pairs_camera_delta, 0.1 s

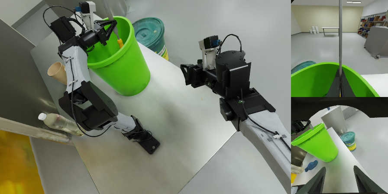R 162 -113 527, -36 -54 76, 93 -29 24, 69. L -127 -296 598, 78 -60 17, 58 60 -55, 4. Camera 707, -32 -44 -84

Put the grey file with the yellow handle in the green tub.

R: position x=+1 y=-6 z=-21 rotation rx=+2.2 ry=+0.8 rz=+0.0 grip=+1 | L: position x=+1 y=+6 z=-1 rotation rx=+1.5 ry=+2.1 rz=+1.3 grip=+41
